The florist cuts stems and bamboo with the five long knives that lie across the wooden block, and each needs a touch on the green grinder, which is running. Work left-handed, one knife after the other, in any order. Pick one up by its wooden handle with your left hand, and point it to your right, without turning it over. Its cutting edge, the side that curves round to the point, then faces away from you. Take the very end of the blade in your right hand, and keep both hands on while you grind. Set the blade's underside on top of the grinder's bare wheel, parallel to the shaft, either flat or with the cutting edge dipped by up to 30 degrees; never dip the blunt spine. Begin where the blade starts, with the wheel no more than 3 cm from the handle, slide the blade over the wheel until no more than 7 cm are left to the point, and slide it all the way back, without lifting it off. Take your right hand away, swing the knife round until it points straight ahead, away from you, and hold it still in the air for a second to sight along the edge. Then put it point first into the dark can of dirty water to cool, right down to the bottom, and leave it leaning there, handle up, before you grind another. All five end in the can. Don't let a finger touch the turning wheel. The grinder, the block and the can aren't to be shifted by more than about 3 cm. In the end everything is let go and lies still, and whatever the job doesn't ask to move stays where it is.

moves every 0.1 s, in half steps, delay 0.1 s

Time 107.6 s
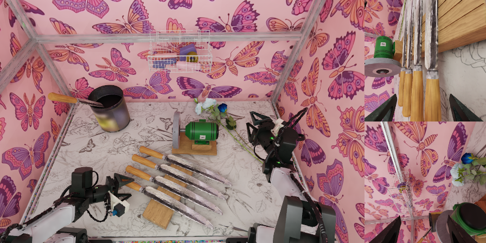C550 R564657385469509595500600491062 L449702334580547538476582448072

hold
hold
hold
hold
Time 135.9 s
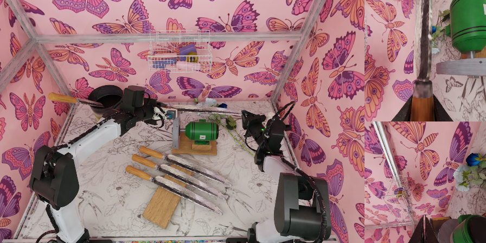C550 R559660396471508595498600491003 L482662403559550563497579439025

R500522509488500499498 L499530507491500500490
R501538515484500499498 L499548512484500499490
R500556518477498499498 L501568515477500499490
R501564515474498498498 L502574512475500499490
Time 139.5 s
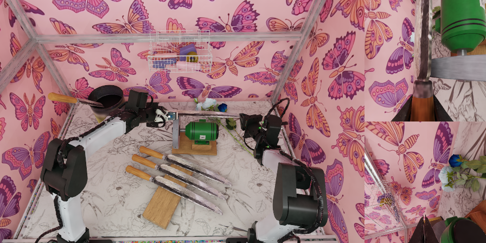C550 R560669400471522593500597477003 L482674406559558556500570428025

hold
hold
hold
hold
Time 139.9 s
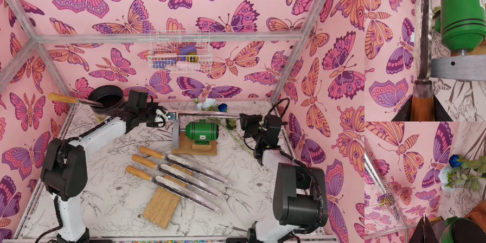C550 R560669400471522593500597477003 L482674406559558556499570428025

hold
hold
hold
hold
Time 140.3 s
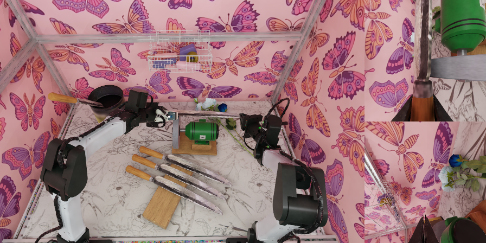C550 R560669400471522593499597477003 L482674406559558556499570428025

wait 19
R498522492492502497498 L495526496495500498490
R497546486484502495498 L492550493488500499490
R495546482480502492498 L491568487483500498490
R497542481477502490498 L492576484480500497490
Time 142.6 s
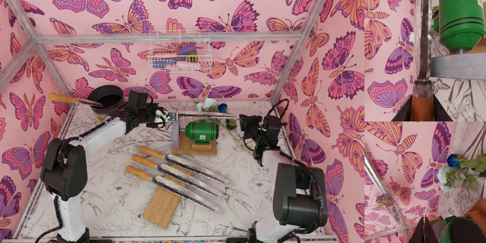C550 R560671400471524593499597475003 L482675405559559555499569428025

R492522488483500489498 L487556489484498495490
R484518490486500489498 L480550488486498494490
R463526494485498492498 L459552485483496498490
R444532495485498492498 L439552482482496500490
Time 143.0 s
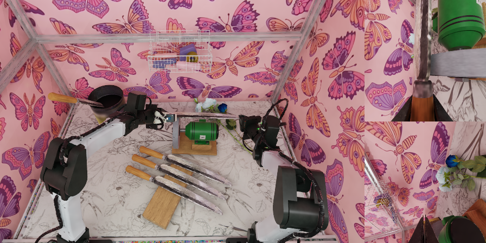C550 R559670399473525593502597475003 L482676406562556555500570429025

R417540496484498495498 L411556476479494502490
R401546495482496496498 L390558469475494504490
R387546495485496497498 L377562462471492506490
R384544497487496496498 L375566459469494505490
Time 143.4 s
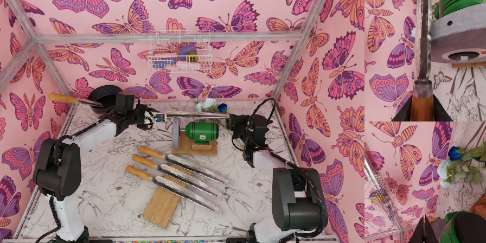C550 R549670400475525593503597475003 L472677407563554556500572431025

R381546501487496496498 L371566459467492506490
R382546503488496495498 L371566461466492504490
R382546503488496495498 L373560464468492503490
R384548502487496493498 L376554465470492502490
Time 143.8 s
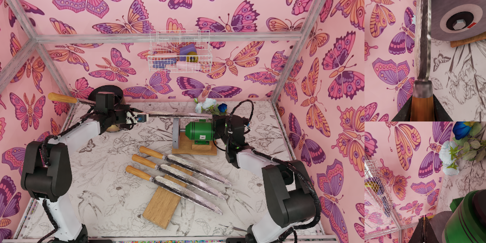C550 R529671400475525594502597475003 L452677408563554556500572431025

R386548501486494491498 L376556465467492501490
R387550500486496491498 L378558464465492502490
R403550501486496491498 L395556467464492501490
R420550499487498489498 L410558470464494501490
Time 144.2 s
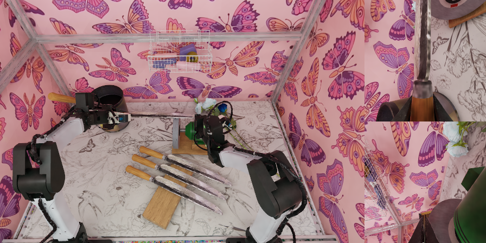C550 R510672401473524593500597476003 L433678408561555557500572430025

R448546500489500492498 L438550471465494502490
R464544501488500495498 L456542471465494507490
R493548499488500499498 L483522473469494509490
R511552499488498502498 L504508478472494512490
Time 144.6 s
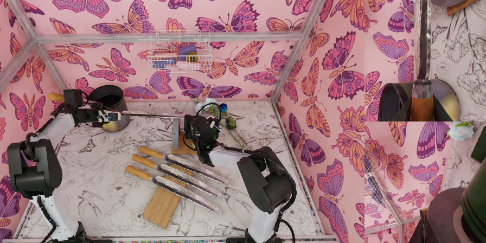C550 R502673401472523593497597475002 L424677409559558556497571429025

R546550497490498498498 L542514481475494508490
R576548494491498496498 L569522485478494505490
R607548494489498492498 L600534480477492499490
R622550488486498489498 L617540473475492495490
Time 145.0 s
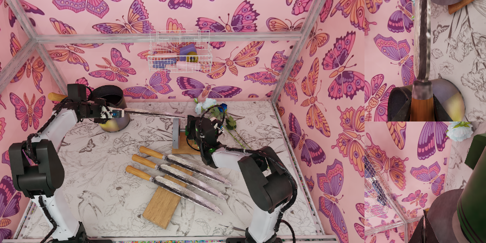C550 R507674401470520593491597476002 L429674410555562556491571430025

R629550487485498488498 L620546467474492493490
R625548485484496486498 L618550463473492491490
R625548485484496486498 L617554460471492492490
R624548483485496488498 L616560458469492493490
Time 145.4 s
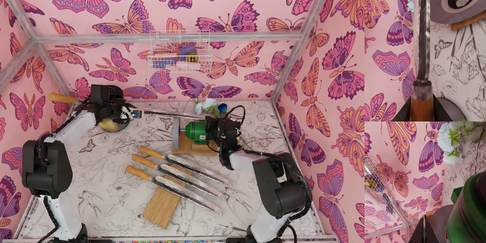C550 R526674401470521593491597476003 L449675411554562557490572431025

R626548482483498489498 L618554462471492492490
R626548482483498489498 L618552468475494491490
R620544483483498489498 L613552471475494491490
R615544483484500490498 L610552472476496492490
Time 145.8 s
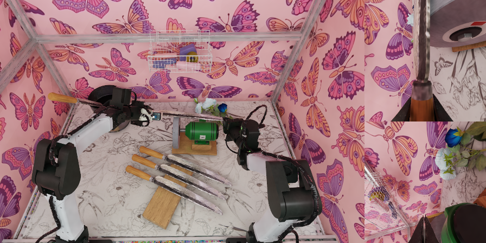C550 R545675400469521593492596475003 L467676409554562557491572431025

R590544483483500493498 L582550471474496493490
R566542484485500492498 L559550470475496495490
R538526491491500491498 L534536474478496493490
R523510497497500490498 L520522478482496491490
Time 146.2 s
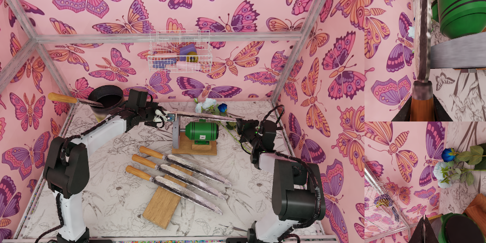C550 R558676399469523592492596474003 L480676408555561557492572432025

R513468500505502488498 L513486482490496489490
R509428500513502486498 L510448481495498487490
R506402495519502485498 L507426478502498483490
R502378495527500483498 L502404474509498482490
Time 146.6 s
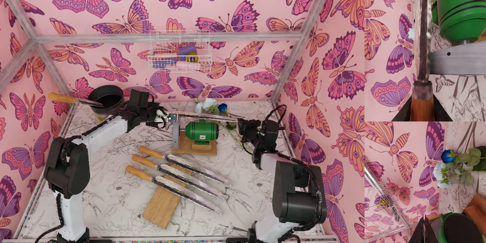C550 R559674398470523592493596474002 L481675408556560557492573432025

R502390495531500486498 L500408469514496484490
R502410495532500488498 L498424465515496485490
R504440498526500489498 L498454470507496487490
R503462501518500491498 L501472475501498488490
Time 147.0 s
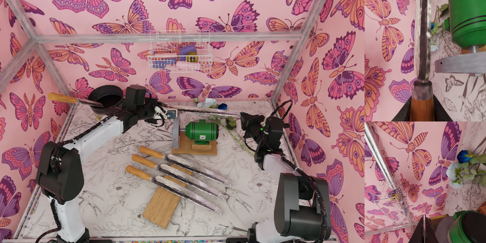C550 R559663396470515594496598483002 L481665406557552563495579439025

R505470502514502493498 L505482479496500488490
R505472502514502493498 L504482478494500489490
R507474501512502494498 L504482478494500489490
R505474502512502494498 L504484478494498489490
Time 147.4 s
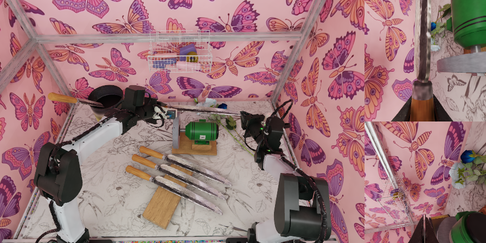C550 R558662397470513595496599485002 L481664406558551564495580441025

R504476500512502492498 L504484478493500490490
R504478500510502493498 L504486482493500490490
R507482501508502494498 L506490486494500492490
R505490502504502495498 L505498488492500493490
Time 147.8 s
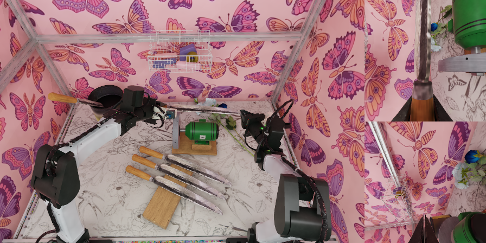C550 R558660396470511595497599488002 L481663405558550565496581441025

R504496503 L504502491492500493490
L506504495493502495490
L504502495495502496490
L504500498
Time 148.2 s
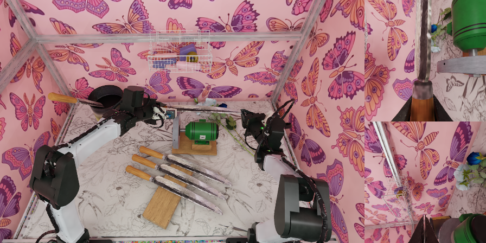C550 R559659397470509595499599490002 L481662404558550564498580440025

hold
hold
hold
hold
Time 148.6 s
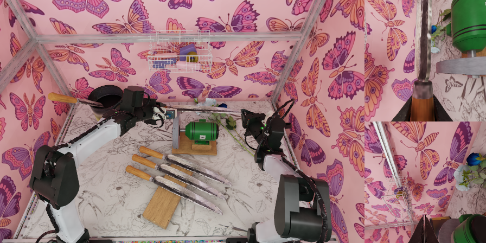C550 R559659397471509595499599490002 L481662404559550564499579439025

hold
hold
hold
hold
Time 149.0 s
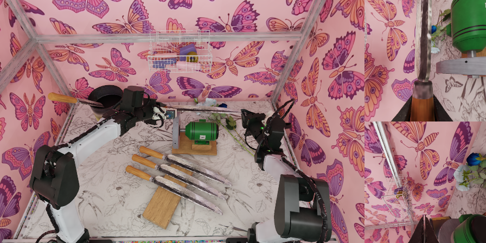C550 R559659397471509595499599490002 L481662404559550563499579439025

hold
hold
hold
hold
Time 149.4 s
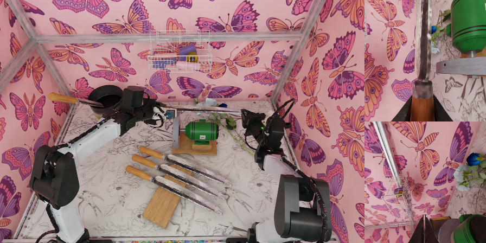C550 R559659397471509595499599490002 L481662404559550563499579439025

hold
hold
hold
hold
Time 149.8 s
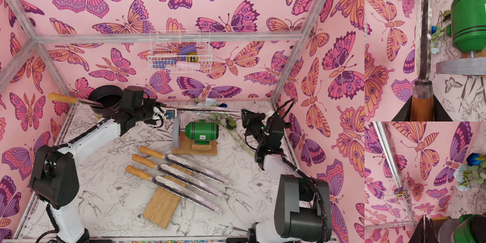C550 R559658397471509595499599490002 L481662404559550563499579438025

hold
hold
hold
hold
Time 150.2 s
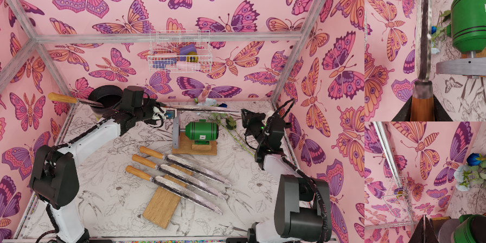C550 R559658397471509595499599490002 L481662404559550563499579438025

hold
hold
hold
hold
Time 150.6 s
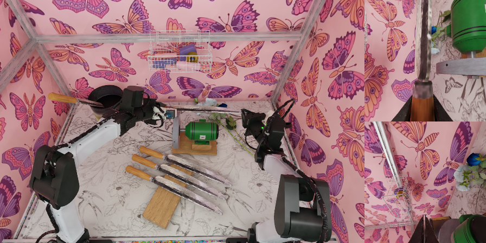C550 R559658397471509595499599490002 L481662404559550563499579438025

hold
hold
hold
hold
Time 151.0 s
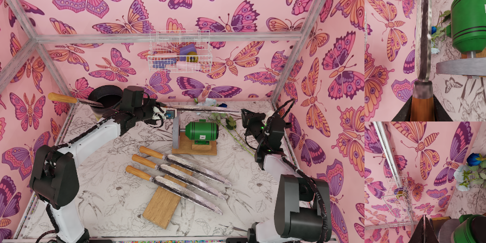C550 R559658397471509595499599490002 L481662404559550563499579438025

hold
hold
hold
hold
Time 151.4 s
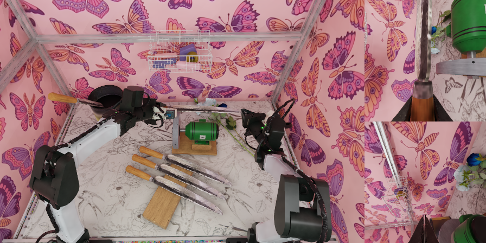C550 R559658397471509595499599490002 L482662404559550563499579438025

hold
hold
hold
hold
